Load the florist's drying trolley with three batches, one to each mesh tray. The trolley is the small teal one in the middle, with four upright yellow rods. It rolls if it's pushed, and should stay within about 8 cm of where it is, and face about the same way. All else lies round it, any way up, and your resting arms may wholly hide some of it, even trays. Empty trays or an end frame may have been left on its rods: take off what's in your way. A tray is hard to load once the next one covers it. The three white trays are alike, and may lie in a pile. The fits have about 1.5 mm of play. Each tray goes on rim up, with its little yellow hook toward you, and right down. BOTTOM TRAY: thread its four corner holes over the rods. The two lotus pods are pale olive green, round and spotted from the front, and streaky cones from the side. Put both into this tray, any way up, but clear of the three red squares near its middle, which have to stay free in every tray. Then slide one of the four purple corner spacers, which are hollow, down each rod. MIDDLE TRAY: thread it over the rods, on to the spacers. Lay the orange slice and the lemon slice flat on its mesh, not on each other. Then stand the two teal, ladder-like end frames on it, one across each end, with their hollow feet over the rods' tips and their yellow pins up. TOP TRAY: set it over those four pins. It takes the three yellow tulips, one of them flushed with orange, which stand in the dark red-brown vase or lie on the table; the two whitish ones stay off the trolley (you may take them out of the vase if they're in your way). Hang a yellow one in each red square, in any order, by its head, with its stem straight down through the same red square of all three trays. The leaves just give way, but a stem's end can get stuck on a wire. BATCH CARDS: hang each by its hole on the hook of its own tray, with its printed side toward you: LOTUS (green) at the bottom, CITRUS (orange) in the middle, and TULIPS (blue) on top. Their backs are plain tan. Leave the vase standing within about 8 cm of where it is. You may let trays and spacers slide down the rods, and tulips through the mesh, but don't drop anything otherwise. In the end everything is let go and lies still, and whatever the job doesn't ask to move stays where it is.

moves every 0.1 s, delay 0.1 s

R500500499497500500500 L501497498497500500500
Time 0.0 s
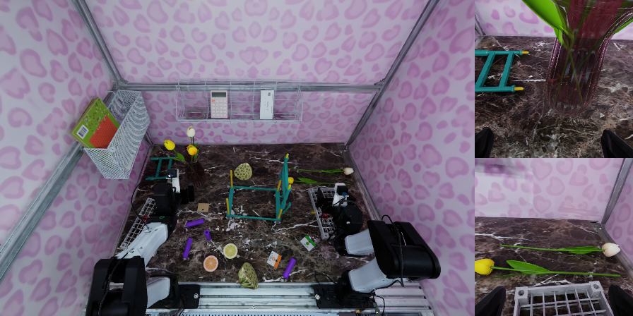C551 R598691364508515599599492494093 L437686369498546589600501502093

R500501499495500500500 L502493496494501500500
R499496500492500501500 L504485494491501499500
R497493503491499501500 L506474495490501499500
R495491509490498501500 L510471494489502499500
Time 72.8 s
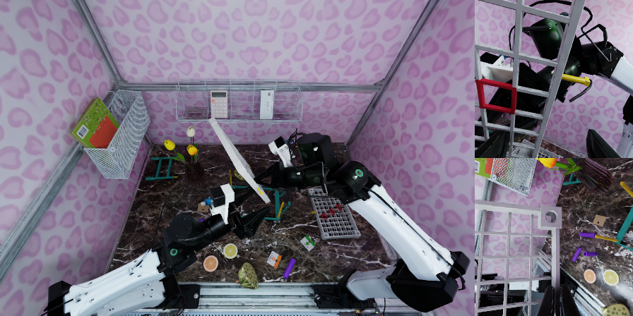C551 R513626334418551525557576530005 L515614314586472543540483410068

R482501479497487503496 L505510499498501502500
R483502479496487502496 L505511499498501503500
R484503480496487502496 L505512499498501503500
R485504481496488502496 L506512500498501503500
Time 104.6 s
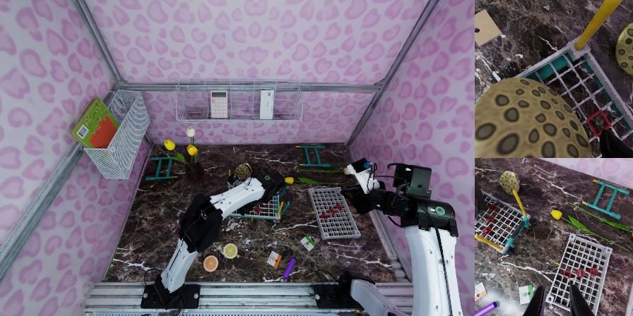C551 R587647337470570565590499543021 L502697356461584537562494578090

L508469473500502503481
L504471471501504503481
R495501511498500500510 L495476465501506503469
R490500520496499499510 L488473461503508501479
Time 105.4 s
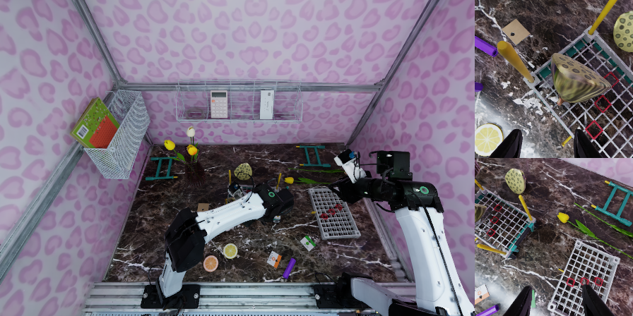C551 R580648346467574558587500549045 L501684337463582544572496569046

R477497528499500497517 L485504478503506500500
R473498528499499498509 L484504477503506500500
R470501528499499498517 L483503478503507499500
R469503526499500498517 L481505478504507499500
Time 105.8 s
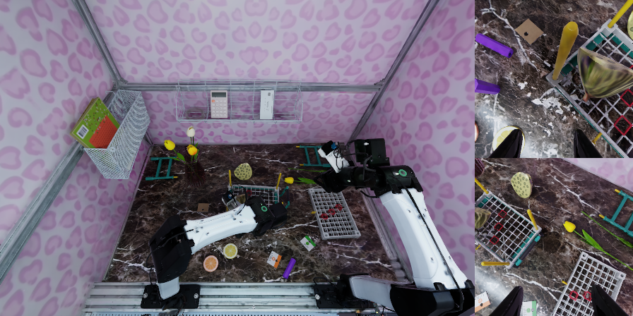C551 R571648353466577555585499553065 L495687330463580547576497565046

R469502523499499498509 L480507479503507499500
R467502523500499498512 L479509479503507499500
R466502522500499498512 L479511481503507499500
R466503520501499498507 L478512481503507500500
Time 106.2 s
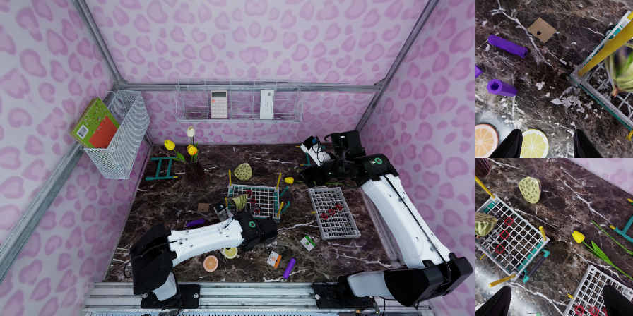C551 R560650360465579551581498558085 L486690322465579551580497559046

R466505523502500499500 L479513484502507500500
R467508525502500499500 L480514486502507500500
R469508526502500500500 L481514488502507500500
R470511530 L485513493502506500500
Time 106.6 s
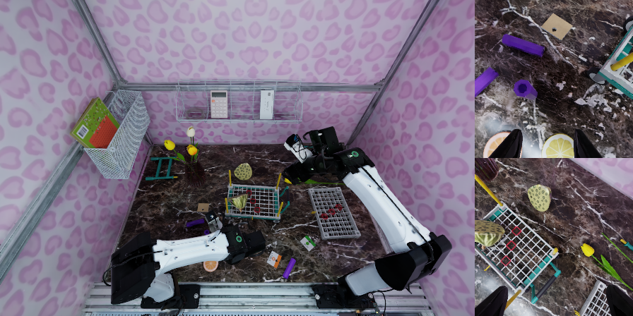C551 R548653365464579549578497562089 L478695317467578554584498554046

R472515532502501500500 L488512498502504499500
R475515531 L490511501501503499500
R475518531 L491509502501502500500
R475520531503501500500 L491507503500501500500
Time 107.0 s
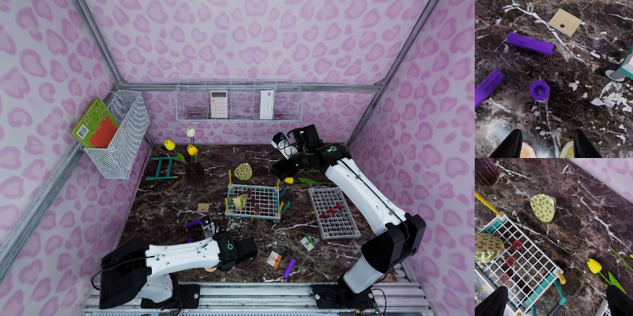C551 R539658373464580548577497563089 L473700315469577555586499550046

R475518530503501501500 L492505503500500501500
R474521529 L494503502
R473523529 L497501501
R474522527 L498500500
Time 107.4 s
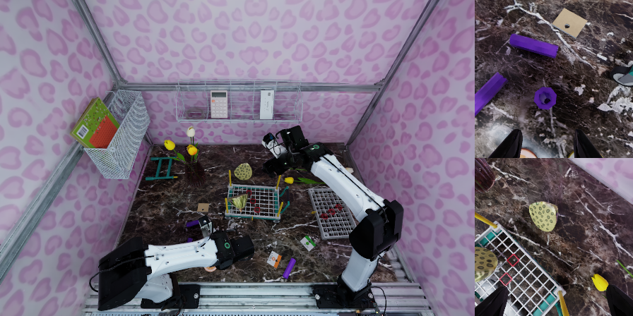C551 R532666380463580548577496564089 L471702316468577555586500551046

R473525526502501500500 L498500499
R473527526 L497500499
R475525524 L497500499
R475529522
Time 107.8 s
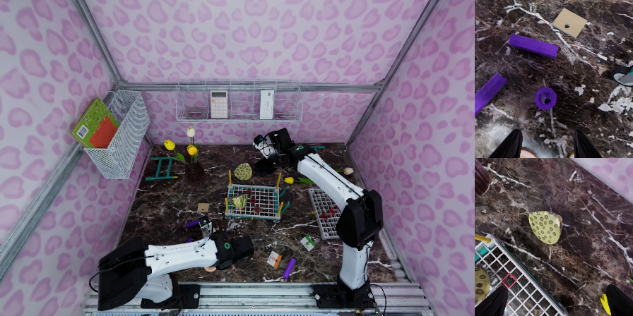C551 R525675387463580548576496565089 L471702316468577555586500550046

R474530522502501501500
R475528521
R475531519
R477531516502501500500
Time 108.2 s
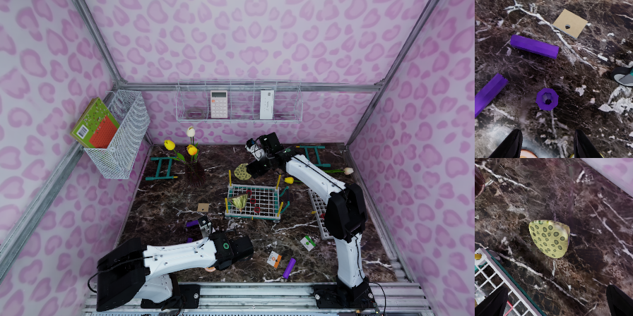C551 R518685392463580547575496566089 L471702316468577555586500550046

R478528515
R483519512
R487516511501502500500
R489514510
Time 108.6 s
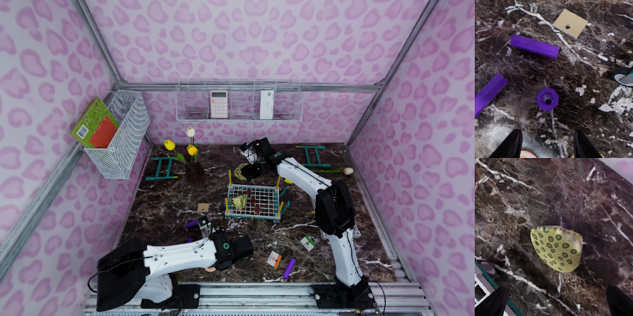C551 R513693394463580547575495567089 L471702316468577555586500550046

R490515510
R491518507500501499500
R492517506
R493512505
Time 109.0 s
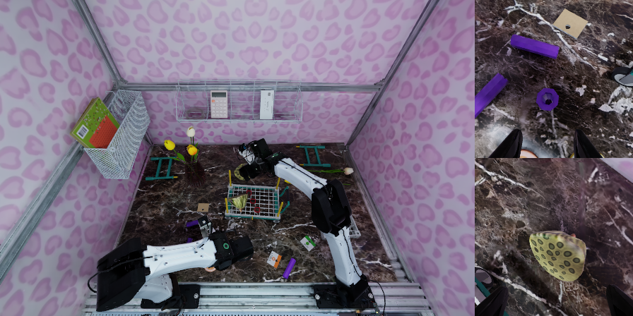C551 R511697396463580547575495566089 L471702316468577555586500550046

R493511505
R493511505
R493513506
R494515506499501499500
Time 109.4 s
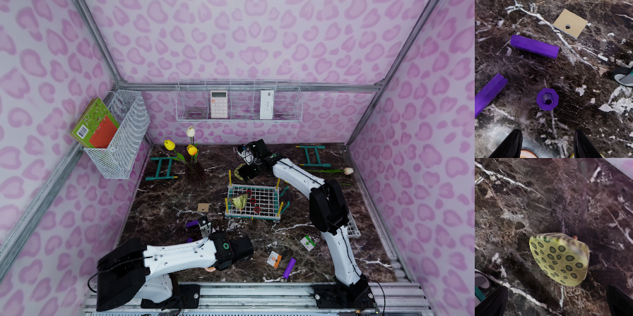C551 R510698397463580547575495567089 L471702316468577555586500550046

R495512505
R496509503
R498508501
R498508500
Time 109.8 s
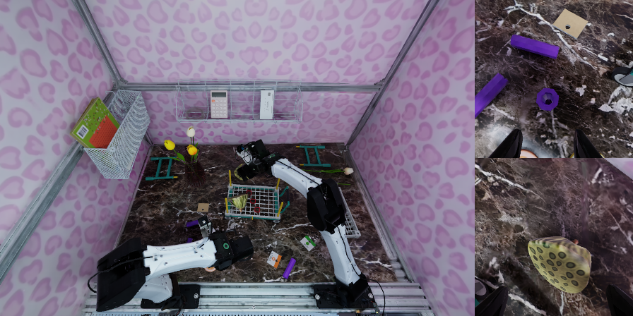C551 R509699398463580547574495567089 L471702316468577555586500550046

R498508500
R498509500
R498508499
R499507499
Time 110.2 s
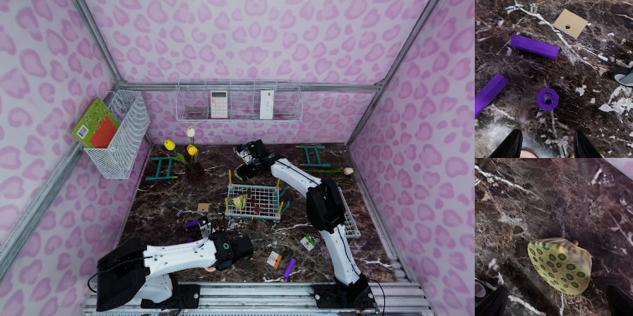C551 R508700399463580547575495566089 L471702316468577555586500550046

R500504499
hold
hold
hold
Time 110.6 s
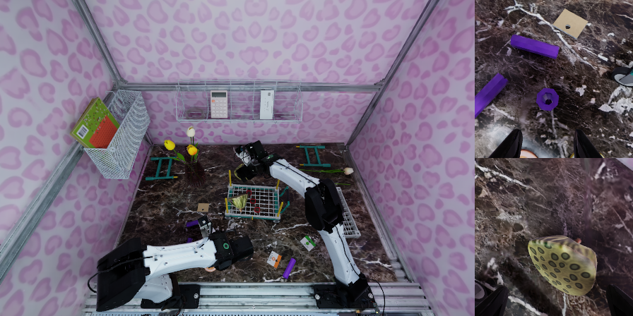C551 R508702398464581547575495566089 L471702316468577555586500550046

R499502503501500499500
R498505505
R495511509502499498500
R494517510502499497500
R493521510502498496500
R492520511503498496500
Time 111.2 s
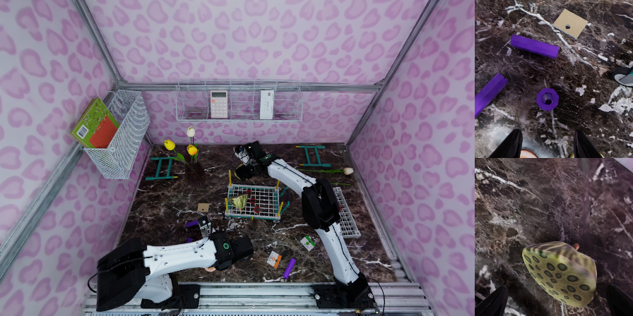C551 R507705401466581548576494565089 L471702316468577555586500550046

R491518511503497497500
R491516512504497497500
R491514511503497498500
R492514511503497498500
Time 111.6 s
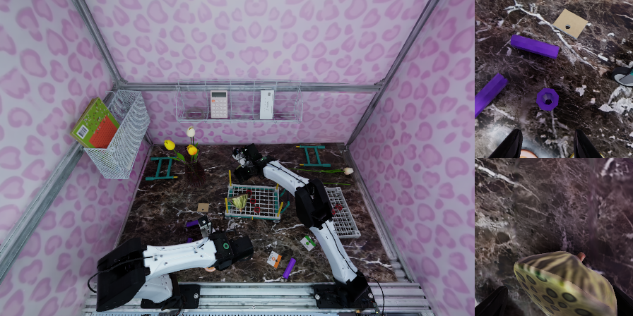C551 R505712404468582548575491566089 L471702316468577555586500550046

R493511509503498499500
R494510507502498499500
R495508505
R495505505502498500500
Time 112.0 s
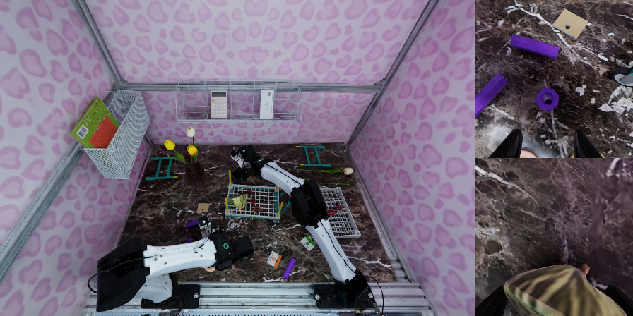C551 R503715407468581549575490566089 L471702316468577555586500550046

R497504503
R497502502
R497501502
R498501501
